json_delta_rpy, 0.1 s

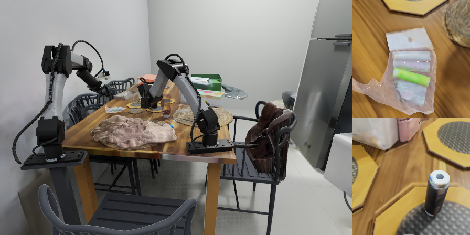R 542 -77 41, 91 -12 -40, -13 -99 1, 42. L 523 207 130, 37 -48 -80, -79 -62 1, 93. Camera -727 -57 451, 92 -14 -37, -15 -99 0

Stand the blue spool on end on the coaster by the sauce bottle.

{"right": {"position": {"x": -0.3, "y": 0.0, "z": -0.3}, "grip": 0.47}, "left": {"position": {"x": -0.4, "y": 0.0, "z": -0.5}}}
